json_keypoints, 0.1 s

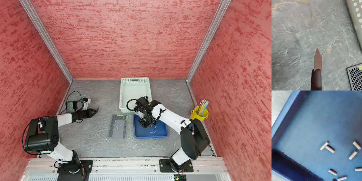R 231 -126 92, 7 9 -99, 67 -74 -2, 25. L 353 243 53, 53 -60 -59, -26 -78 56, 10. Camera -133 -58 888, 64 -1 -77, -1 -100 0
{"right": {"points": [222.7, -136.5, 211.0, 215.7, -109.5, 92.2, 246.1, -142.8, 91.4]}, "left": {"points": [289.3, 315.0, 124.6, 349.2, 231.0, 61.5, 356.9, 254.2, 44.9]}}

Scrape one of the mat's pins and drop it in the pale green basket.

{"right": {"points": [233.2, -91.6, 214.5, 228.7, -63.8, 95.7, 259.7, -96.6, 95.4]}, "left": {"points": [290.0, 321.8, 133.8, 357.4, 236.7, 81.8, 361.9, 250.8, 68.3]}}
